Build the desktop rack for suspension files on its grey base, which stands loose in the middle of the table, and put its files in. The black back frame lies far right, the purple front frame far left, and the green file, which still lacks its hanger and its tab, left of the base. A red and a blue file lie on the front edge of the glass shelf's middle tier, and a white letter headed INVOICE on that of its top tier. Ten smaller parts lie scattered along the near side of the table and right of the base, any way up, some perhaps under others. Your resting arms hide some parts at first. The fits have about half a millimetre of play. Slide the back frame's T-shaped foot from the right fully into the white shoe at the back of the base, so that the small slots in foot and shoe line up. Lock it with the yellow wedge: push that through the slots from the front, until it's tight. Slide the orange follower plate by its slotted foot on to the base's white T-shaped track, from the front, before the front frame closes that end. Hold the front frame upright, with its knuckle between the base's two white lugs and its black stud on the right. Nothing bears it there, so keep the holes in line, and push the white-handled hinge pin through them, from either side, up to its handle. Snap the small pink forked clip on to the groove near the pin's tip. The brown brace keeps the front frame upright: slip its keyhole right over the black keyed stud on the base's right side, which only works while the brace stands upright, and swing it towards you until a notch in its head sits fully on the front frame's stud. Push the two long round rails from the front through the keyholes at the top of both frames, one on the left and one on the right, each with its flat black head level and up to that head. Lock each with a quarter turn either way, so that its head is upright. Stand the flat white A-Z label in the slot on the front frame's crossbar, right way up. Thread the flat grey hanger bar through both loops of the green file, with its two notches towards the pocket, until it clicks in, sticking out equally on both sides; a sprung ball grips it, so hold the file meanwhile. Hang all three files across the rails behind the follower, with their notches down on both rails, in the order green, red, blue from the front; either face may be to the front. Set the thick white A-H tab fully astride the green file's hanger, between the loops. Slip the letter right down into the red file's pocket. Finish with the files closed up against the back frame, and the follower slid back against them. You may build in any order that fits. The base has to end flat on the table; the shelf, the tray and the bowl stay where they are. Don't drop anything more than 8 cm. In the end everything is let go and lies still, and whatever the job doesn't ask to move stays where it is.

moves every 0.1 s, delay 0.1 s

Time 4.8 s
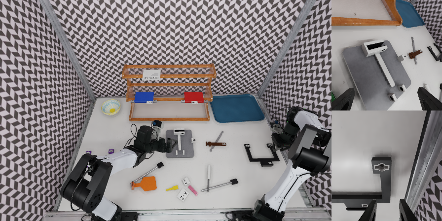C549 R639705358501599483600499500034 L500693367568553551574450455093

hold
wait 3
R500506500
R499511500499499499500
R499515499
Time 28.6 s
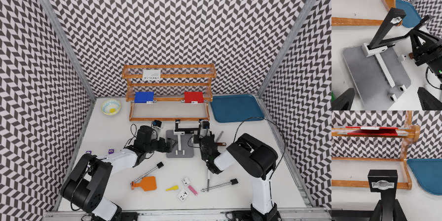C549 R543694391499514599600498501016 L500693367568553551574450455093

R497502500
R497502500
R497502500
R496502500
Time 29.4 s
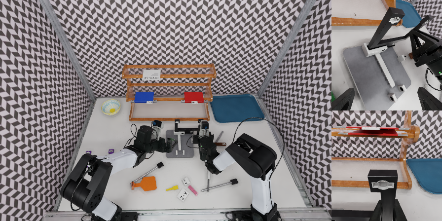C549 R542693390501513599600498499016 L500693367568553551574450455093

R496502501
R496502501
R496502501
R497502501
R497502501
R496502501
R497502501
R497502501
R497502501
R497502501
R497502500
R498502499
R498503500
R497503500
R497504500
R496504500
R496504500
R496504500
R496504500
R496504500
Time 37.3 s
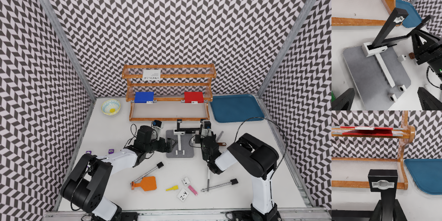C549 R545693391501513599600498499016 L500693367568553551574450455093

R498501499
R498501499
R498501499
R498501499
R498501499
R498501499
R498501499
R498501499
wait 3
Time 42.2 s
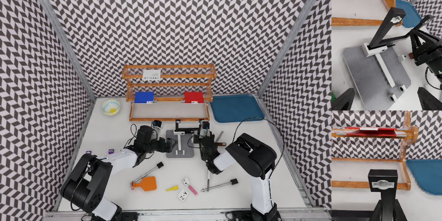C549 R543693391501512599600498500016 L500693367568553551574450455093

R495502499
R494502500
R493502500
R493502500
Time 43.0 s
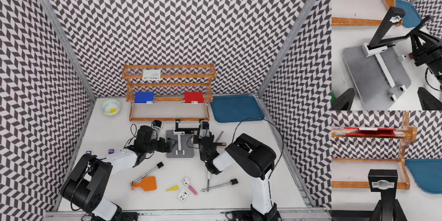C549 R543693390503512599600498498016 L500693367568553551574450455093

R493502501498497500490
R493501501499497500490
R493501501499497500490
R493501501499497500490
R493501501499497500490
R493501501499497500490
R493502501499497500490
R493502501499497500490
R493502501499497500490
R497501500499499500490
R501500500500500500490
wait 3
R503500500
R506500501
R507500501500501500490
R508500501
R509500500
R510500500
R512500500
R512500499
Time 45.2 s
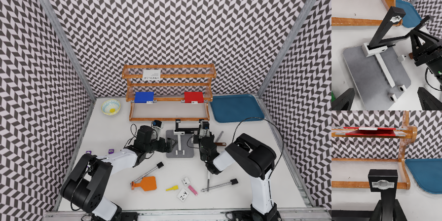C549 R543694391502513599600498498016 L500693367568553551574450455093

R511500499
R510500498
R510500498
R510500498
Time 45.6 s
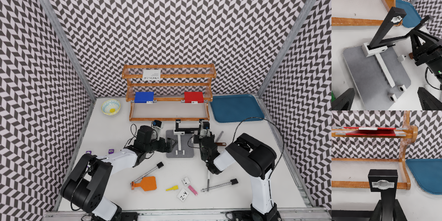C549 R543694391501513599600499499016 L500693367568553551574450455093

R510500498
R509500499
R507500499
R505499500
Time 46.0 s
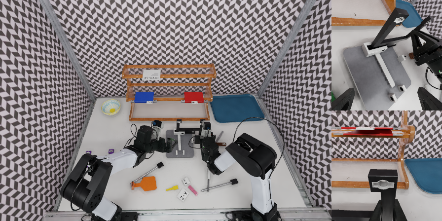C549 R545694390501512599600499499016 L500693367568553551574450455093

R504499500
R502499500
hold
hold
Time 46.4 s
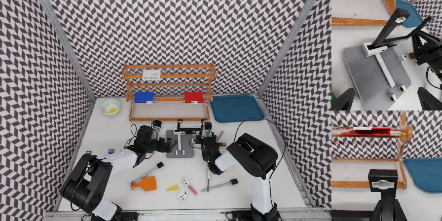C549 R546694390502513599600499498016 L500693367568553551574450455093

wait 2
R499500500500499500490
R497501501
R496501501499498500490
R494501502499497500490
R494501501499497500490
R494501501
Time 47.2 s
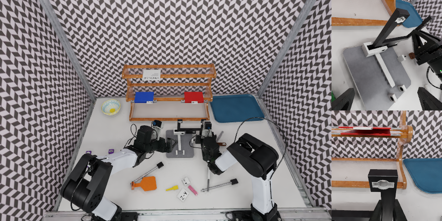C549 R546694390502513599600498498016 L500693367568553551574450455093

R495501502
R494501502
R494501502
R494500501
R495500501
R495499501
R496500501
R496500500
R497500500
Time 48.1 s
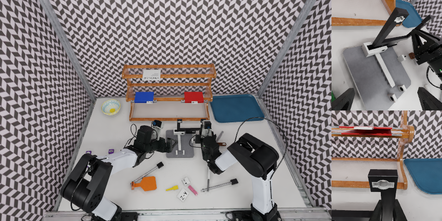C549 R545694391501513599600498499016 L500693367568553551574450455093

R498501500
hold
hold
hold
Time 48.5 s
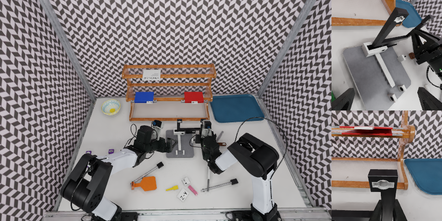C549 R545694391501513599600498500016 L500693367568553551574450455093

R497501499
R494501498500499500490
R495501498
R495501498
R495501498
R495501497
R495501497
R495501498
R496501498
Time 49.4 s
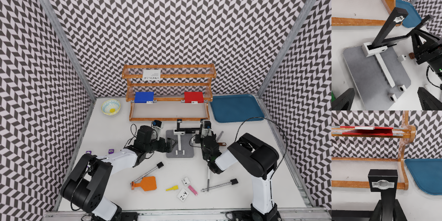C549 R545694391500514599600498500016 L500693367568553551574450455093

R498501498
hold
hold
hold
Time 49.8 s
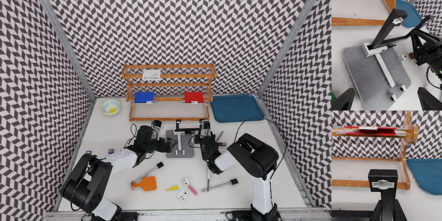C549 R544694391499514599600498501016 L500693367568553551574450455093

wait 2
R502501500
R502501501
R501501500
R500502500
R499502500
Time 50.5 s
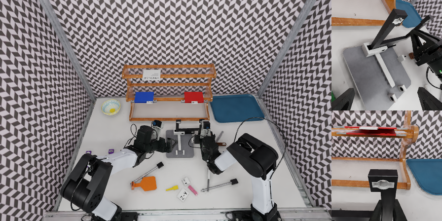C549 R544694391499513599600498501016 L500693367568553551574450455093

R498502500
R498501500
R498501501
R498501501
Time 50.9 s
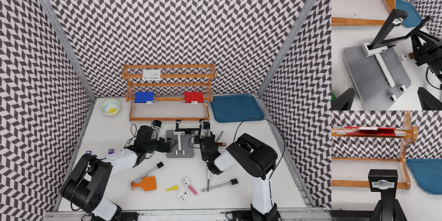C549 R544694390500513599600498500016 L500693367568553551574450455093

R498501501
R498502501
R498501501
R498502501
R498502501
R497502501
R497502500
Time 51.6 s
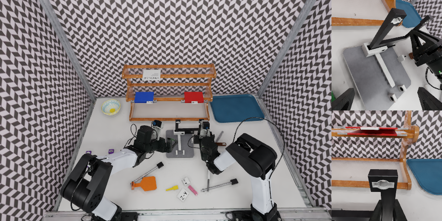C549 R543694391500513599600498501016 L500693367568553551574450455093

R497502500
R498502499
R497502500
R496501500
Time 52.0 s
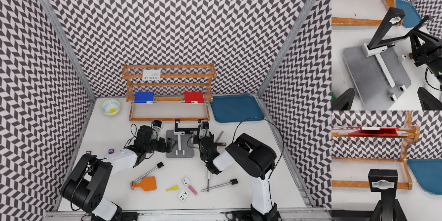C549 R542694391500513599600498500016 L500693367568553551574450455093

R497501500
R498502500
hold
hold
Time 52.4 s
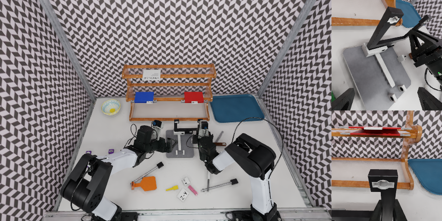C549 R541694391500513599600499500016 L500693367568553551574450455093

hold
R496501500499499501490
R492500499499498503490
R485499499500497503490
R480497498501495504490
R480497498501496503490
R481497498501496503490
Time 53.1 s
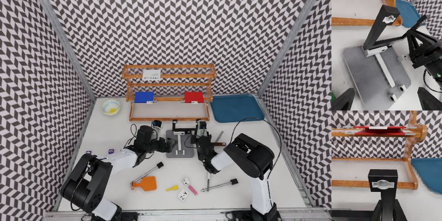C549 R538694391499513599600500501016 L500693367568553551574450455093

R482497498500496503490
R482497498500496503490
R482497498500497503490
R482497497501497503490
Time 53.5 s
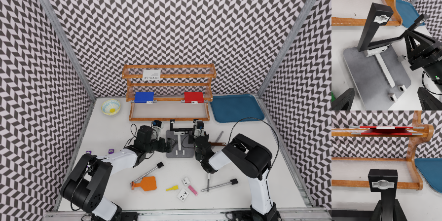C549 R535694391498514599600500502016 L500693367568553551574450455093

R482496497501497503490
R483497497501497503490
R482496498501496503490
R482497498501496503490
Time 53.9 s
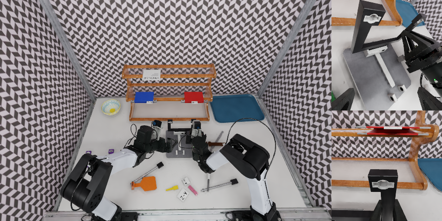C549 R532694391499513599600499501016 L500693367568553551574450455093

R481496498501496504490
R480495498501495504490
R483495498501495504490
R486495498501495504490
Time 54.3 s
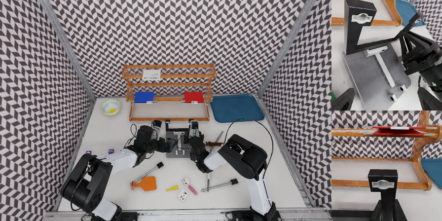C549 R529694391499513599600499501016 L500693367568553551574450455093

R489496499501496503490
R492497499501497503490
R495498500500499502490
R497499500500500501490
R500500501500501500490
R502501501
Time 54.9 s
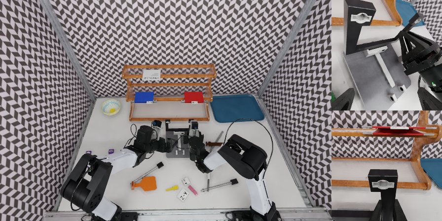C549 R529694391500513599600499500016 L500693367568553551574450455093

R502501502
R501501501
R501501501
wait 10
R501500501500501500523 L495499500507503500500
R501500501500501500523 L491497499514506501500
R500499498500500501519 L487496498520509502500
R498486495504500504500 L488491498524512502500
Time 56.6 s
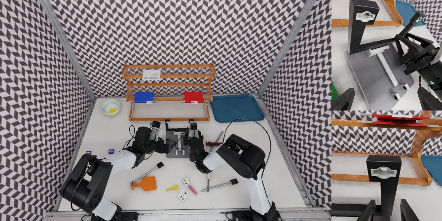C549 R530698390500517599600495501037 L498694367568551553574453451093

R498482493505500505500 L488487498527514502500
R499481492505500504500 L488487496528515503500
R501480487505501505500 L486498489523516505500
R502476483505501505500 L484509483519517507500
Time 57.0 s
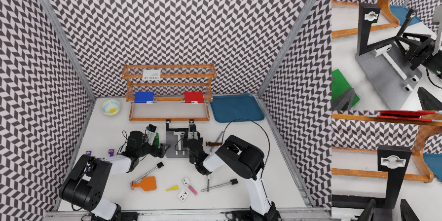C549 R529700388499519598600494503037 L491695366571543555570466436093

R502472479506502506500 L491507485513514505500
R502466479508503508500 L498503489509511503500
R500468482506499507490 L505499494506508501500
R503471488505496505490 L504500495503505500500
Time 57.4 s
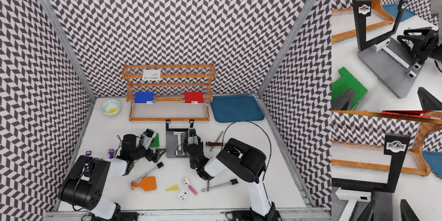C549 R528701381497521598599491505035 L488697363575541553564478426093

R504470491503492504495 L502501496501503500500
R499472489501488502500 L502502497
R495474486500484500500 L501502497
R491476484499481498500 L500503498
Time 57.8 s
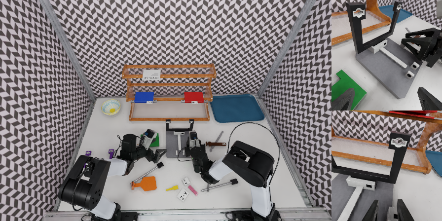C549 R528700376489524596598489515028 L488696363576540551562480424093

R490480481497479497500 L500502498
R489482480497478496500
R489483479497478496500
R488486477496478495500
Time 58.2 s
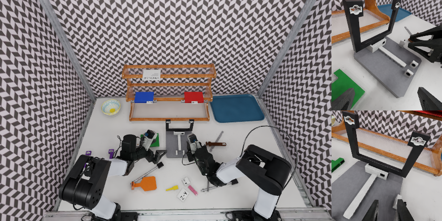C549 R526699369471533590592484536028 L488697362577540550561479424093

R488487475496477495500
R487487474496477495500
R486489472496477494500
R486491471496477494500
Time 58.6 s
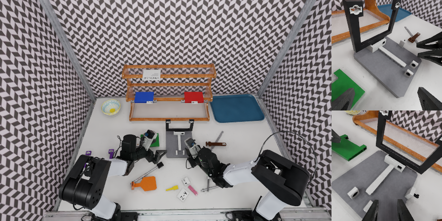C549 R522700360455544578580480557028 L488697362577540550561479424093

R486492470495477494500
R486492470495477494500
R485491469495476494500
R482489469496476495500
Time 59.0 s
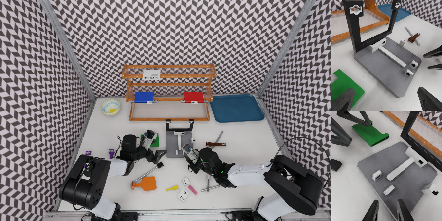C549 R520703351446557562563479575028 L488697362577540550561479424093

R479486470496475496500
R478484470497475497500
R479484470496476497500
R479484469496476497500
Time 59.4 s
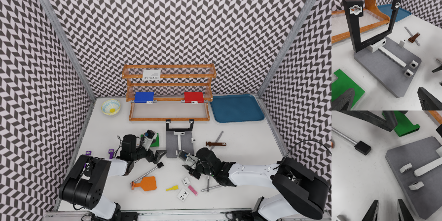C549 R517706341440568542542482589028 L488697362577540550561479424093

R480484469496476497500
R480485469496476497500
R482487468496475496500
R482490468495476496500
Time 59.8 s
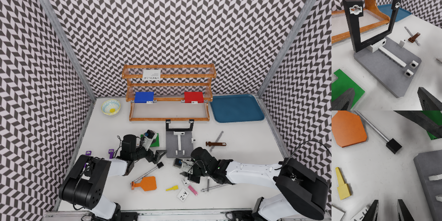C549 R512706331439576522519487597028 L488697362577540550561479424093

R487492478497482498500
R489493479496484498500
R490492481497485499500
R487489482497485500500
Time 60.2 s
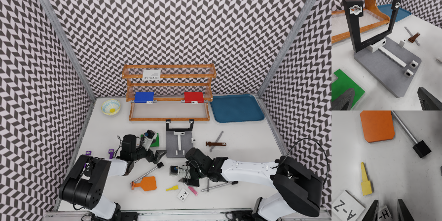C549 R510707323443582505500494600028 L488697362577540550561479424093

R488487488499488502500
R489488490499490502500
R490488491499491502500
R489488491499491502500
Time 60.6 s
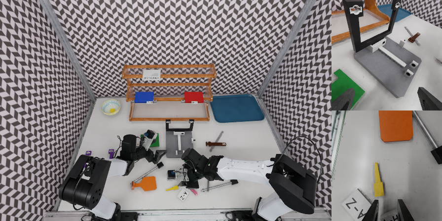C549 R509708319447584496489498599028 L488697362577540550561479424093

R489487492499491503500
R489487492499491503500
R489488492499491503500
R489487494500493504500
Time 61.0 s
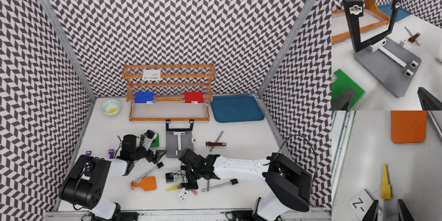C549 R508708316450586489482502598028 L488697362577540550561479424093

R490487496501495505500
R491486499501497506500
R491486501502498506500
R490486501502498506500
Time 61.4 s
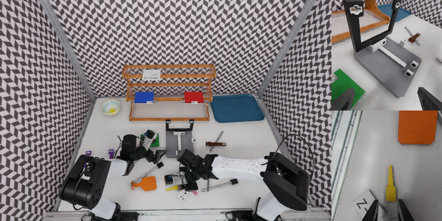C549 R508709314452587486478503598028 L488697362576540551561479424093

R490486502502498506500
R491486502502499506500
R492488502502499505500
R494490502502500504500
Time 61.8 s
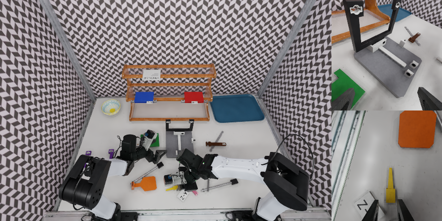C549 R507708314451586486477503597028 L488697362576540551561479424093

R495492502502500503500
R497494502
R499497502
R500499501
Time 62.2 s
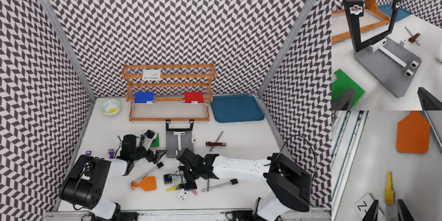C549 R505705314448584487476501597028 L488697362576540551561479424093

hold
hold
R501507501
R501513502500501500500
R501517502
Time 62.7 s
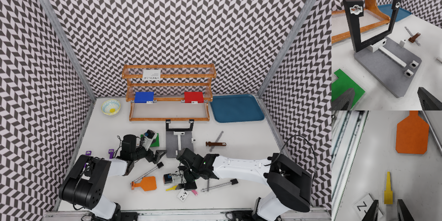C549 R505705315447584487476500597028 L488697362576540551561479424093

R504522500
R507525499498502497500
R508526498497501497500
R508525498497501497500
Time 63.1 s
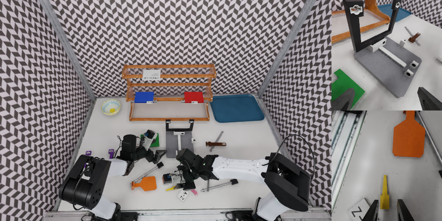C549 R503706315445582489476497597028 L488697362576540551561479424093

R508522498497501496500
R508521498497501496500
R509521498497502496500
R509521498497502496500
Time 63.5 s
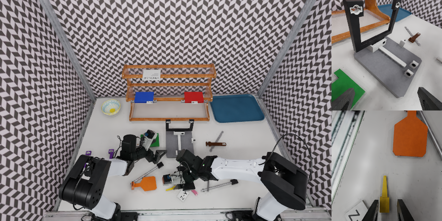C549 R503708316444582489476497597028 L488697362576540551561479424093

R510522497497502495500
R510520498497501495500
R510518497497501495500
R511518497497501495500
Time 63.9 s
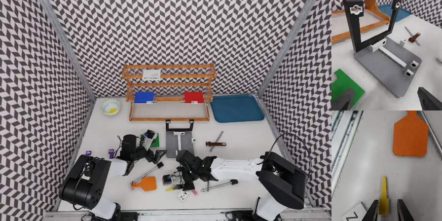C549 R503709316444582489476497597028 L488697362576540551561479424093

R511517497497502495500
R511517497497502495500
R509515498497501496500
R506509499498501497500
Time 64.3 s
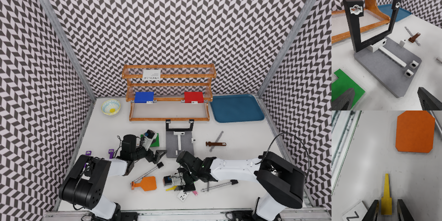C549 R504712315446583488476499597028 L488697362576540551561479424093

R502503500
hold
hold
R501500501500501500472
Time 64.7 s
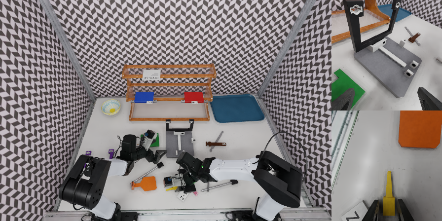C549 R505714314447584487476500597028 L488697362576540551561479424093

R501500500500501500472
R501500500500500500486
R501500500500500500486
R501500500500500500486
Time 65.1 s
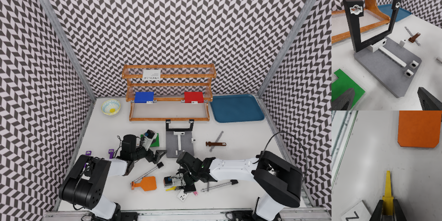C549 R505714314447584487477501597015 L488697362576540551561479424093

R501495499
R500491498
R500481498
R500471499
R498467501501503501490
R495467502502507502490
R498471504502513502490
